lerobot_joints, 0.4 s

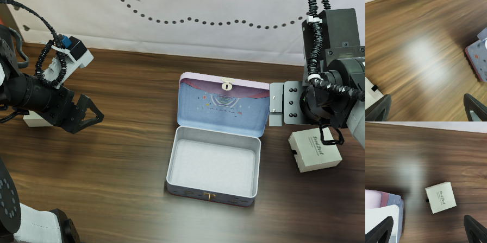R joints 12 68 57 -55 10 7, 271 -181 170, 43 -9 -90, 3 -99 11, 93. L joints 25 82 52 -53 35 52, 268 229 108, 33 -47 -82, -53 -81 25, 93. Camera -76 -3 708, 49 5 -87, 11 -99 0
{"right_j1.pos": 12.2, "right_j2.pos": 67.9, "right_j3.pos": 57.4, "right_j4.pos": -55.3, "right_j5.pos": 10.0, "right_j6.pos": 6.8, "right_grip.pos": 99, "left_j1.pos": 25.0, "left_j2.pos": 82.3, "left_j3.pos": 52.0, "left_j4.pos": -52.9, "left_j5.pos": 34.6, "left_j6.pos": 51.9, "left_grip.pos": 99}

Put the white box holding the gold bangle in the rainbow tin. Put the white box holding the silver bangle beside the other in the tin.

{"right_j1.pos": -4.4, "right_j2.pos": 88.8, "right_j3.pos": 66.3, "right_j4.pos": -65.2, "right_j5.pos": -0.7, "right_j6.pos": -21.3, "right_grip.pos": 100, "left_j1.pos": 24.2, "left_j2.pos": 96.9, "left_j3.pos": 72.4, "left_j4.pos": -62.4, "left_j5.pos": 8.4, "left_j6.pos": 24.5, "left_grip.pos": 100}
